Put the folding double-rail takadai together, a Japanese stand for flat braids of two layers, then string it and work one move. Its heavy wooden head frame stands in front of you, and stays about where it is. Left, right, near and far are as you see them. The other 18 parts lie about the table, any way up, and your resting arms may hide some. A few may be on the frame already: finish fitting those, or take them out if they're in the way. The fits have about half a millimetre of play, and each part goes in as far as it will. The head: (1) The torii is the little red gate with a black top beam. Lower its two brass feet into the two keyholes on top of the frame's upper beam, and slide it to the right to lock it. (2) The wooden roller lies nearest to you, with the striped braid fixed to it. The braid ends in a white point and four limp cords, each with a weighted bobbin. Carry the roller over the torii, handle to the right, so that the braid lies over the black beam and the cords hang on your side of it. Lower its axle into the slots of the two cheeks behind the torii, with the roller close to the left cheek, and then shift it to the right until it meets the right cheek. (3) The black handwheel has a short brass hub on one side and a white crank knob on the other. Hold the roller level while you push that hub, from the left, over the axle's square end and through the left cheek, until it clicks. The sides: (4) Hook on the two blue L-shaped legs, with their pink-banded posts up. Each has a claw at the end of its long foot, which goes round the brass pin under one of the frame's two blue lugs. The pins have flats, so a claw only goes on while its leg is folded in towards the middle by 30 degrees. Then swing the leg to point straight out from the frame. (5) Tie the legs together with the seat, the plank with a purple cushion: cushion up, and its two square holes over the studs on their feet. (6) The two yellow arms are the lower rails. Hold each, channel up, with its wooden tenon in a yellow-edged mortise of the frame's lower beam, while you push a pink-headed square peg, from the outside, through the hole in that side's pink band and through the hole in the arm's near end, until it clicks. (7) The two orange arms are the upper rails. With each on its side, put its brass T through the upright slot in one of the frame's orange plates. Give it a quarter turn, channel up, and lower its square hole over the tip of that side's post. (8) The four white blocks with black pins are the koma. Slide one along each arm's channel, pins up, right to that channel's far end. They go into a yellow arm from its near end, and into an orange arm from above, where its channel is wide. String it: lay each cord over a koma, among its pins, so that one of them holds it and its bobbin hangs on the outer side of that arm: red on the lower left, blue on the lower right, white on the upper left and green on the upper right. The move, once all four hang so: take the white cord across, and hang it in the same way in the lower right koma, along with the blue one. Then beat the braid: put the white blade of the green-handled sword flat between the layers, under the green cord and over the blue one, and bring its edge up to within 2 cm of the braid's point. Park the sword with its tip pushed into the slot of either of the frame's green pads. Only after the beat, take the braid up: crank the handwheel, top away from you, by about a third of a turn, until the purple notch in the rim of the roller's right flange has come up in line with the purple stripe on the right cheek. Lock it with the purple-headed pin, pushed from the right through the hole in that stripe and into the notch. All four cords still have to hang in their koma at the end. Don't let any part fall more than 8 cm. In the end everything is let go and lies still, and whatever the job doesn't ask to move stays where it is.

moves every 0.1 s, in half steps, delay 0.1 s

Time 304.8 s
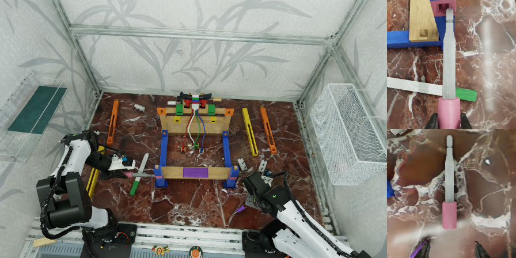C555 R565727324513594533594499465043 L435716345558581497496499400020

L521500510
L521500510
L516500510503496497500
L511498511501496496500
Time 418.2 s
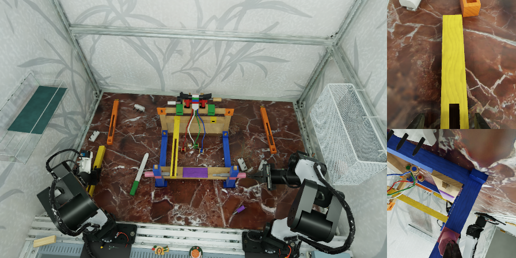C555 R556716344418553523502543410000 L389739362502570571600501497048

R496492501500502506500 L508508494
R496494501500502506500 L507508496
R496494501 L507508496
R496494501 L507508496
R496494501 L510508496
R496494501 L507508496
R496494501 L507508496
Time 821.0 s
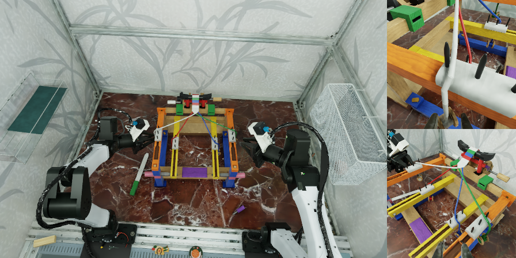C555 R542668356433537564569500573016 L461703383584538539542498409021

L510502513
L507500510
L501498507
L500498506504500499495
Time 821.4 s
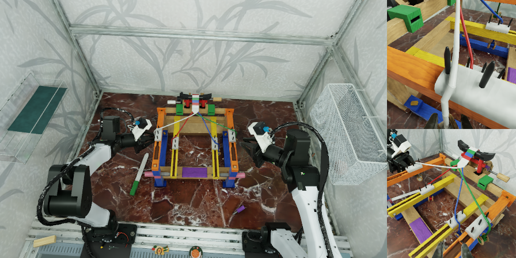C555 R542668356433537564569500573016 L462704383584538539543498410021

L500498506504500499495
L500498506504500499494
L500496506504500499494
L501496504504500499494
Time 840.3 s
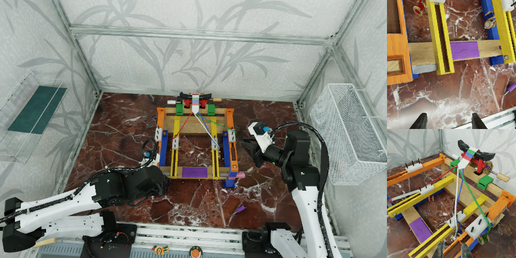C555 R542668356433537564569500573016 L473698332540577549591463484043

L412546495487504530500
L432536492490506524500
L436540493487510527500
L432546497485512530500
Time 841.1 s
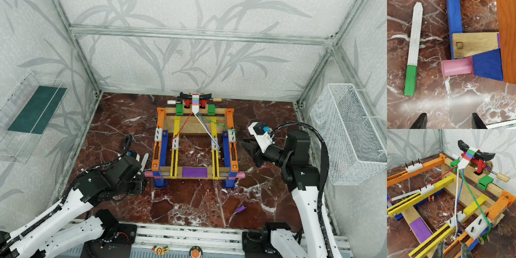C555 R542668356433537564569500573016 L451707333524588541597479488043

L439562507477516528500
L448564507479518527500
L462558504483522523500
L470552507487520518500
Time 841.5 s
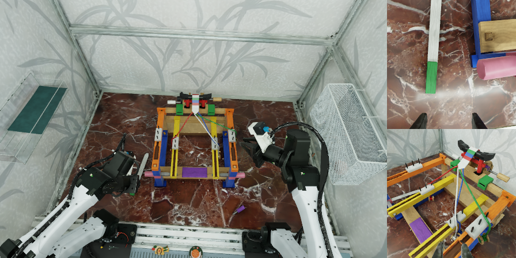C555 R542668356433537564569500573016 L441716335513594532599490487043

L480536511493516513500
L486530514496512510500
L490526513496510507500
L490526510496508507500
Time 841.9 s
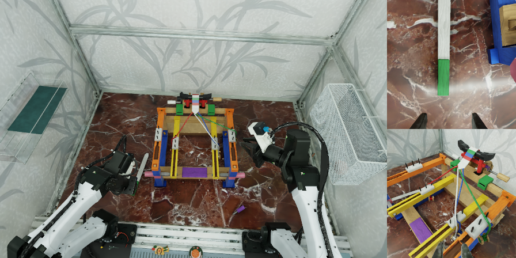C555 R542668356433537564569500573016 L438721336509595529598495483043

L490524510496506507500
L492520509496504507500
L492518509497504506500
L492520509496504507500
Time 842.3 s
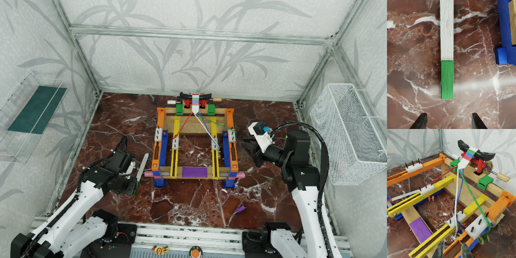C555 R542668356433537564569500573016 L437724336508596528598497481043

L490518507496502504500
L492516506496502504500
L494512506496502504500
L496510504496504504500
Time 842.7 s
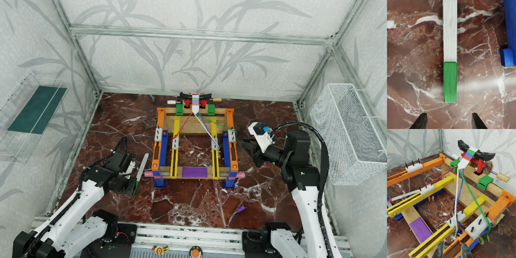C555 R542668356433537564569500573016 L436725337507596527598498481043

L497510503
L497508503
L497508503
L496508501
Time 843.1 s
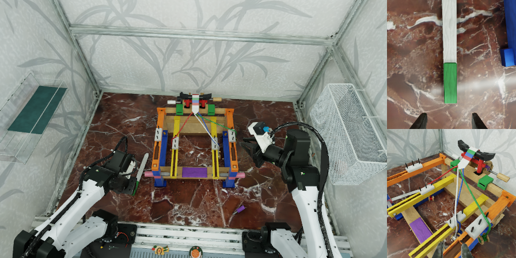C555 R542668356433537564569500573016 L436725337507596527598498480043

L496508501
L496508501
L496508501
L496508501
L497506500
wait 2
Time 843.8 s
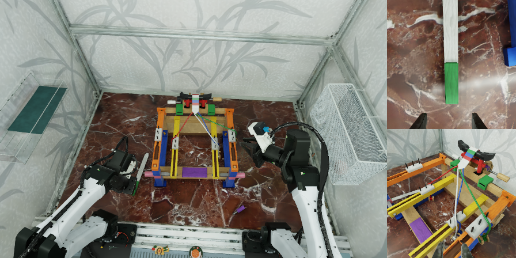C555 R542668356433537564569500573016 L435727337506597525598499480043

hold
hold
L503518506500498500500
L504536513
L506548514501498499500
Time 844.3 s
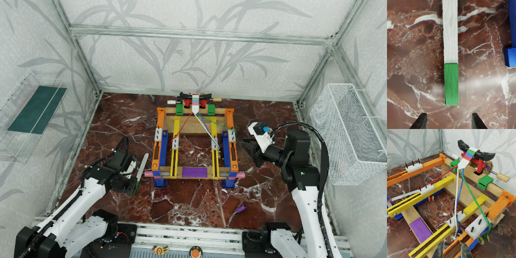C555 R542668356433537564569500573016 L436728337506597525598499480043

L507544518
L507528521507498496500
L509518523507496496500
L507516521507496496500
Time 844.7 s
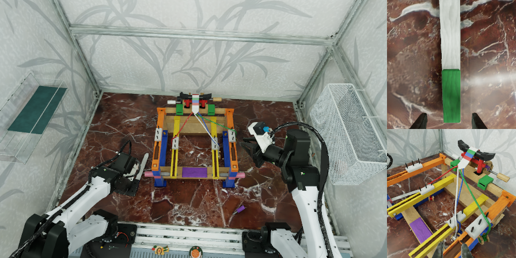C555 R542668356433537564569500573016 L436736338506597524598499480043

L507518516
L504514510
L504512510
L504512510
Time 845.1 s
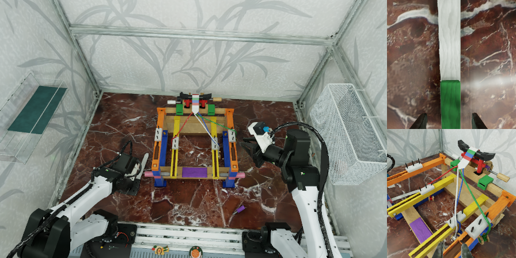C555 R542668356433537564569500573016 L436738340506597525598499480043

L503516508
L503516508
L501510507
L501504507
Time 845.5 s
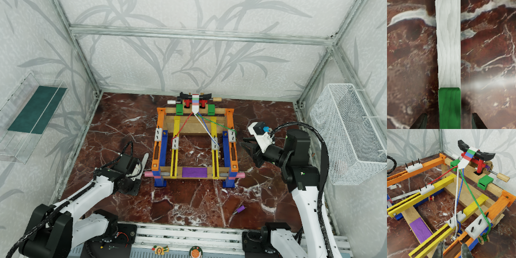C555 R542668356433537564569500573016 L437741340506597524598499480043

L501500504
hold
hold
hold
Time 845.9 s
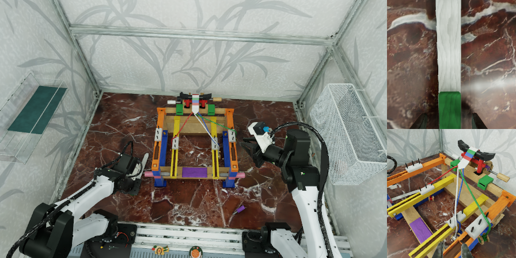C555 R542668356433537564569500573016 L437741341507597525598499480043

L500502500500498500460
L500502500500498500460
L500502500500498500478
L500500500499498499481
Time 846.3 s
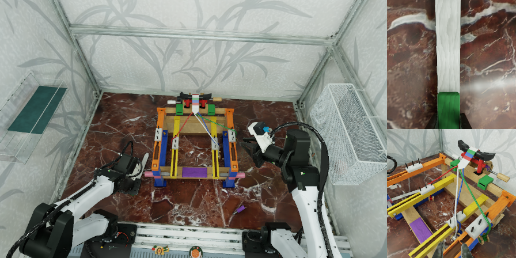C555 R542668356433537564569500573016 L437741341507596525598498480020

L500500500499498499481
L500500500500498500481
L499470499
L497440497
L479406496501504499490
L462384496504508496490
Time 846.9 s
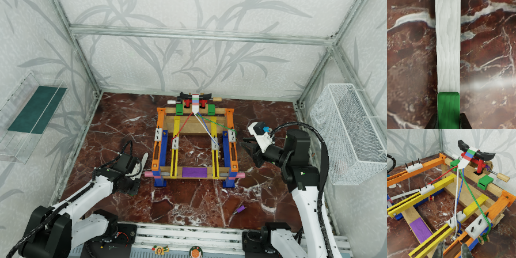C555 R542668356433537564569500573016 L436735342507596527598498481020

L453376490503514494490
L463376480499524493490
L491372486499530490490
L514370494501534487490
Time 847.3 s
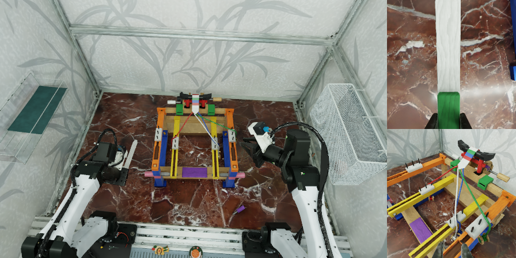C555 R542668356433537564569500573016 L428714345510594534598496481020

L537372500506534486490
L550374504507532484490
L564382507506528486490
L575384510504528487490
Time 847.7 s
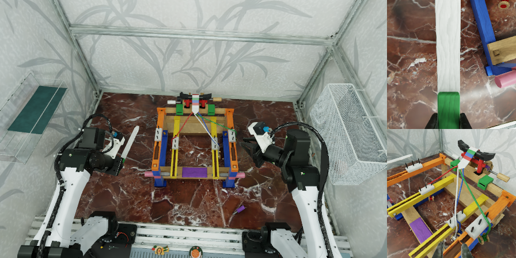C555 R542668356433537564569500573016 L433694348520590538594493468020

L591392508504528490490
L596400508503524494490
L595428498500520500490
L585450497497516506490
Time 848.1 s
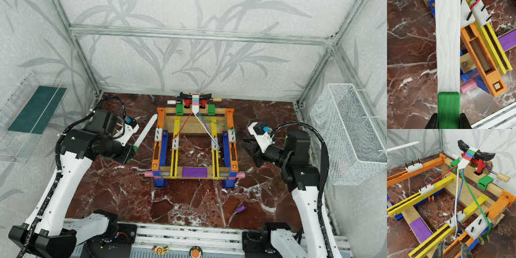C555 R542668356433537564569500573016 L450678351530589535586491450020

L572470495494512511490
L569488493493510516490
L571500491493512518490
L564506487494510517490
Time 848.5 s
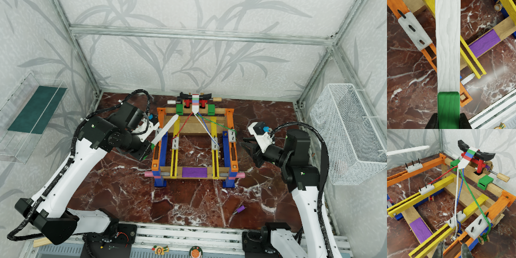C555 R542668356433537564569500573016 L464677350528592528580494440020

L561514487494512517490
L557518486494512517490
L541512490496508513490
L535514493497508508490
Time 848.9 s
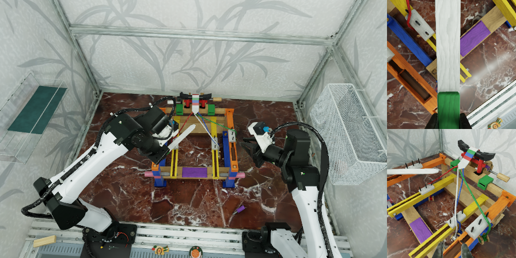C555 R542668356433537564569500573016 L475682348522596520574497433020

L527514496500508506490
L527514496501508504490
L523508497501506501490
L514510508
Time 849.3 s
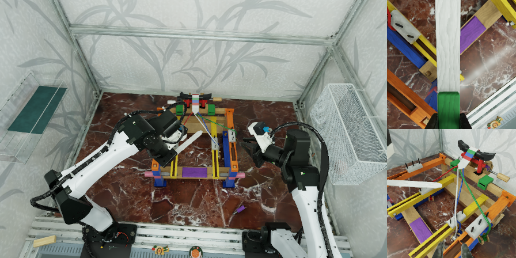C555 R542668356433537564569500573016 L479685346520596517571498430020

L507512516
L504516518
L504516518
L503512517
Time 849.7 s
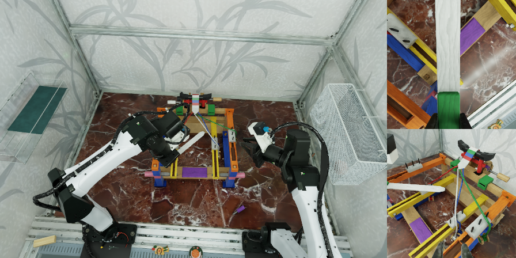C555 R542668356433537564569500573016 L480687348520597517572498430020

L504510516
L503510514501504501490
L503510511
L503508511
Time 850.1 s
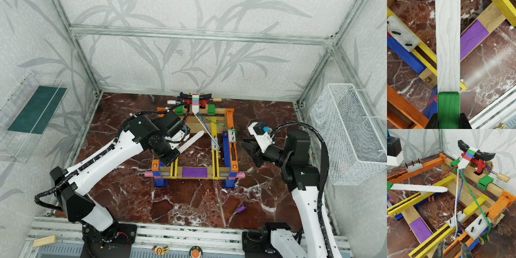C555 R542668356433537564569500573016 L480689350519597518572499430020

L503506508
L501504507
L500502506
L499502504
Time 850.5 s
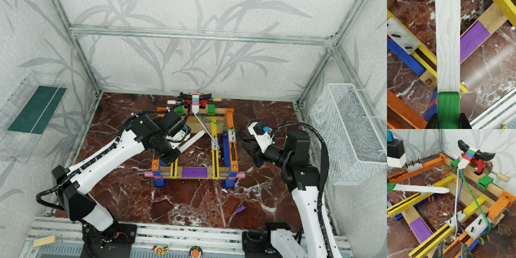C555 R542668356433537564569500573016 L481689350519596518571499430020

L499502504
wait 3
L493504524501512501490
L486506542500520503490
L485506558500526503490
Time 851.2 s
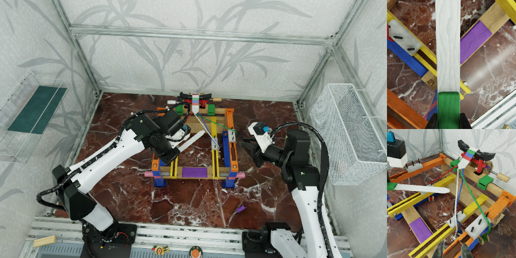C555 R542668356433537564569500573016 L479691354518597517569500428020

L490498561501532499490
L500484554506530497490
L503476548508526500490
L509472542510518501490
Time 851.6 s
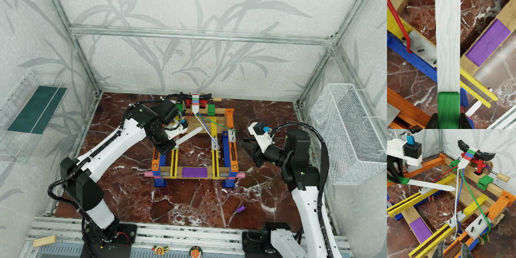C555 R542668356433537564569500573016 L476692364517597516561502421020

L507474538511512503490
L502476533513506507490
L497474531514504508490
L496472533514502508490
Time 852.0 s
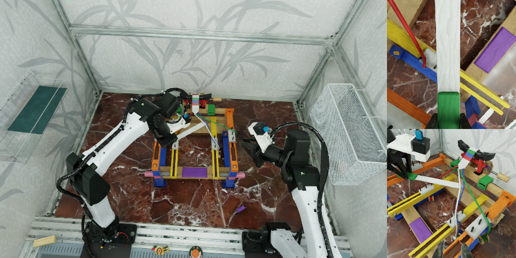C555 R542668356433537564569500573016 L477691370516597520557507418020

L499474530513500507490
L497478520509500506490
L496480516
L496480513
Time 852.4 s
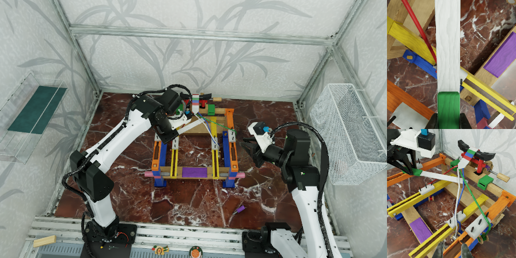C555 R542668356433537564569500573016 L478689374514596524557512418020

L496482513
L497482514
L497482514
L497482511
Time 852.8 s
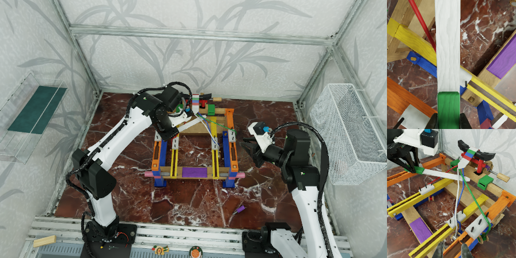C555 R542668356433537564569500573016 L478688376514596524557513419020

L497484506
L496486499
L497486497
L497488497
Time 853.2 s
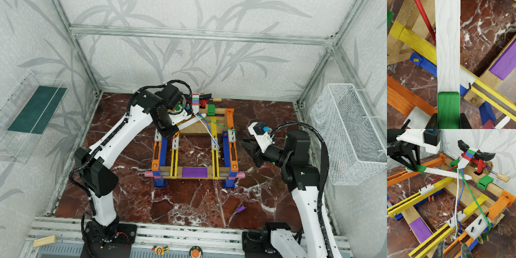C555 R542668356433537564569500573016 L478688377513596524557513419020

L499488499
L499488499
L499488499
L499488499
L499488499
L499488499
L499492499
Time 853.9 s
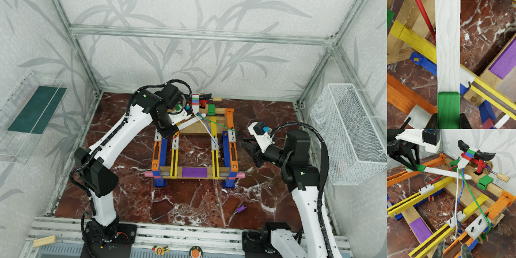C555 R542668356433537564569500573016 L477687377513596524557513418020

L500496500
hold
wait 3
L500506497501498499490
L501516496503496497490
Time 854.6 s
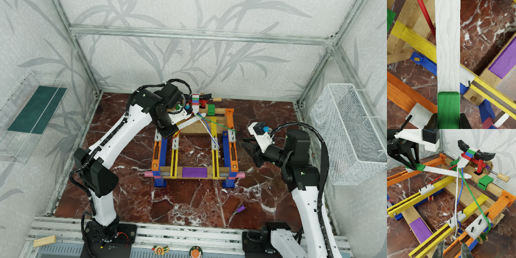C555 R542668356433537564569500573016 L477686377513596524557513419020

L500520483503490497490
L498514473503484494490
L497494466507478490490
L500484463507476487490
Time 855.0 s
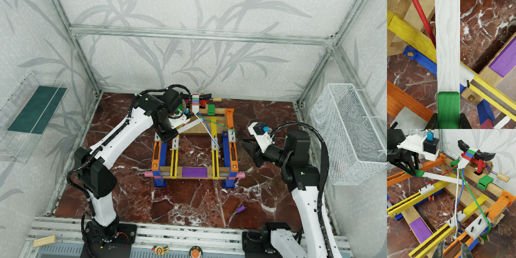C555 R542668356433537564569500573016 L476692374510597522560512421020

L500486458507472487490
L500494458504470487490
L500500452501468487490
L501498450499466484490
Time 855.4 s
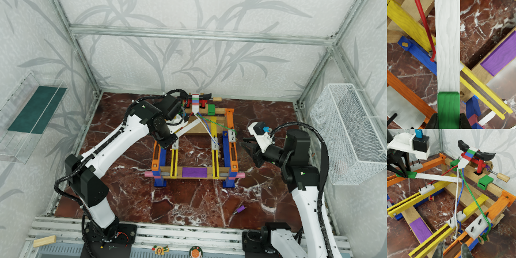C555 R542668356433537564569500573016 L476691367511596524569510428020

L505496449500466483490
L507496448500466483490
L510494445501468487490
L512494445503470492490
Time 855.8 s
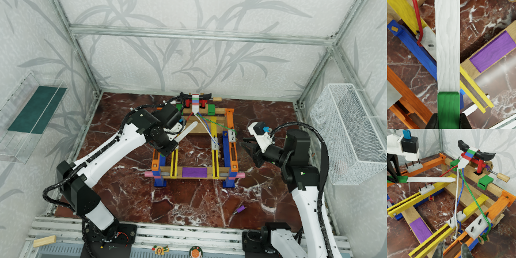C555 R542668356433537564569500573016 L477691359513596524578505438020

L514490452503486494490
L511490458501500496490
L506492480501518499490
L504496496500530500490
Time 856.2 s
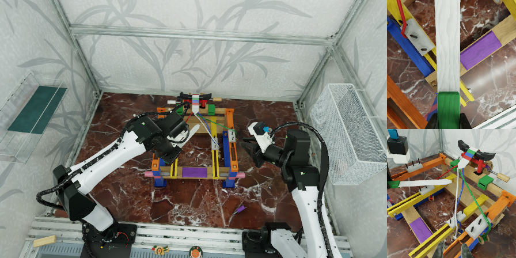C555 R542668356433537564569500573016 L480690354515595526580503440020

L504500510500534500490
L507500521500534500490
L510502530501530499490
L514504528500528497490
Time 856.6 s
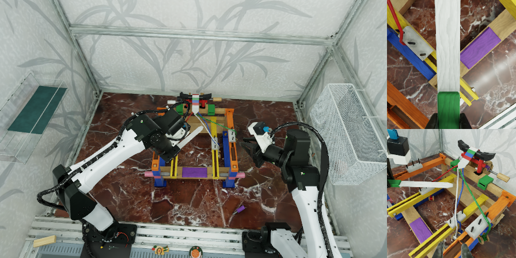C555 R542668356433537564569500573016 L480690356517596523570505429020

L514504523500524497490
L514498517501518496490
L516498515503514494490
L513498516501514493490
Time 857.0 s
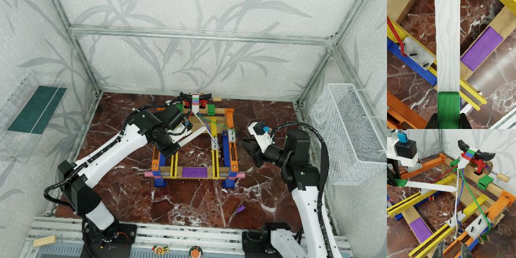C555 R542668356433537564569500573016 L480691359518596521564505423020

L514498520501514493490
L516498521500514494490
L517498517503512494490
L514498508501510496490
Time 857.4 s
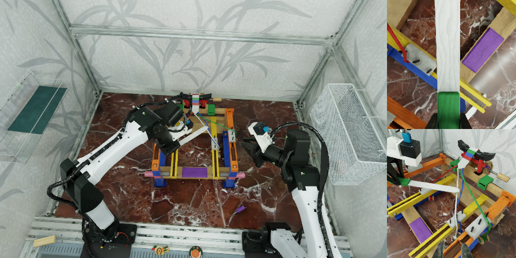C555 R542668356433537564569500573016 L481691362519596520560505420020

L510498504501506496490
L508498503500504494490
L508498503500502494490
L508498503
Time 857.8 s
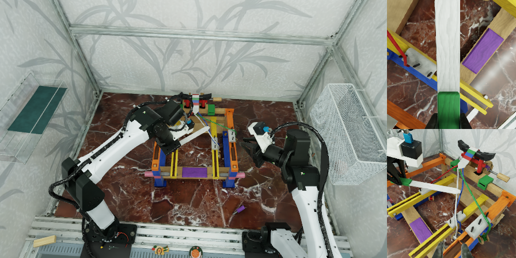C555 R542668356433537564569500573016 L481691362520596520558505419020

L510498501
L510498501
L510498501
L510498501
L510498501
L508498503
L506498503
L504498501
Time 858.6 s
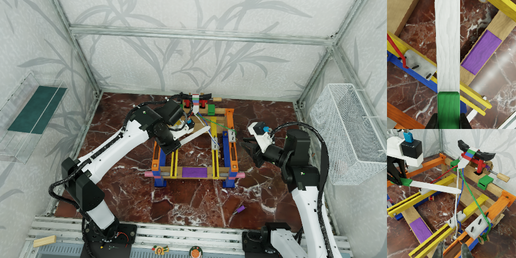C555 R542668356433537564569500573016 L482691362521596520558504418020

hold
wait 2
L507500510
L513498518
L516498524
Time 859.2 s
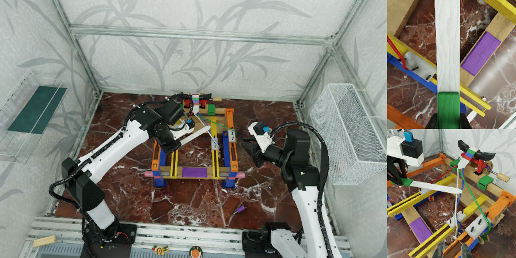C555 R542668356433537564569500573016 L483691363522596520558504418020

L516500524501502499490
L511500523503502500490
L511498523504502501490
L511494528506500503490
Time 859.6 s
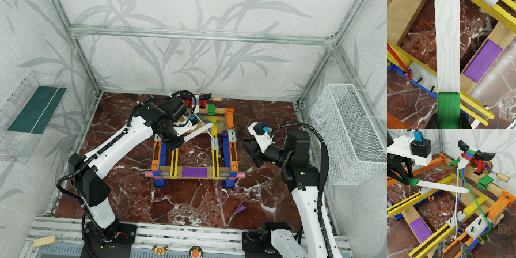C555 R542668356433537564569500573016 L486691367523595520557504418020

L510494530509500506490
L500496528510498510490
L492496525511498511490
L486492523513498513490
